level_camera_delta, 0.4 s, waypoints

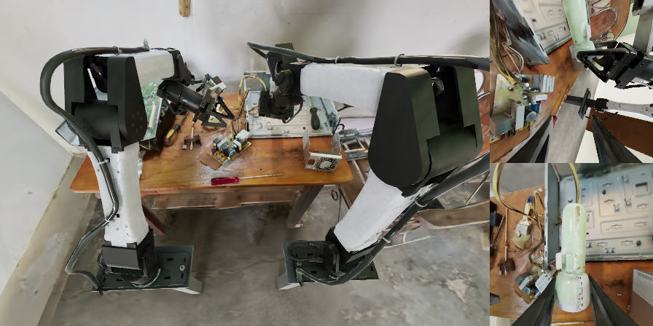R 83 431 506, -15 84 52, 98 17 1, 42. L -48 416 458, 86 48 -14, 42 -85 -31, 50. Camera 560, 2 81 58, 100 -2 0

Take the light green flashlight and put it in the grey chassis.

R555521556500497493458 L516519476516519519499
